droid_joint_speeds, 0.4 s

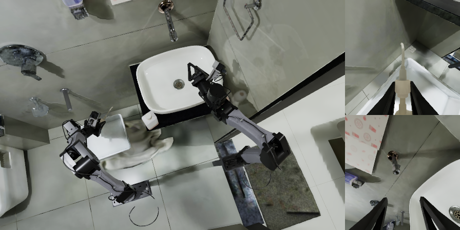R joints 25 83 60 23 16 58, 448 -150 344, 99 16 -3, 6 -52 -85, 65. L joints 26 129 73 -16 47 63, 436 388 -18, 50 -57 -66, -72 -69 4, 28. Camera 48 64 1193, 25 -7 -97, -28 -96 0

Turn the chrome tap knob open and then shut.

[0.00, 0.00, 0.00, 0.00, 0.00, 0.00, 0.30, 0.20, 0.06, -0.19, 0.11, -0.04, 0.21, 1.00]
